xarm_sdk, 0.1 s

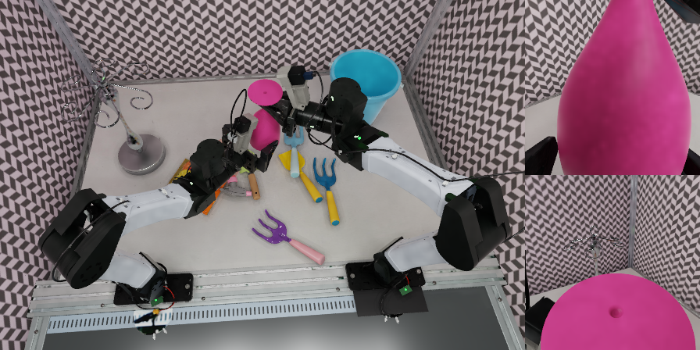R 332 -3 332, 43 90 -3, 90 -43 -3, 8. L 324 5 217, 73 -68 -11, -68 -73 1, 92. Camera -154 23 874, 48 -2 -88, -6 -100 -1
right.set_servo_cartesian([331.5, -3.0, 332.0, -131.8, -87.8, 16.4])
right.set_gripper_position(77)
left.set_servo_cartesian([324.3, 5.1, 216.6, 175.3, -83.8, -38.3])
left.set_gripper_position(837)

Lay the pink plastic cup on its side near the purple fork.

right.set_servo_cartesian([331.7, -2.9, 336.0, -129.8, -88.6, 14.5])
right.set_gripper_position(0)
left.set_servo_cartesian([303.5, 23.5, 205.6, 176.6, -82.7, -39.6])
left.set_gripper_position(850)
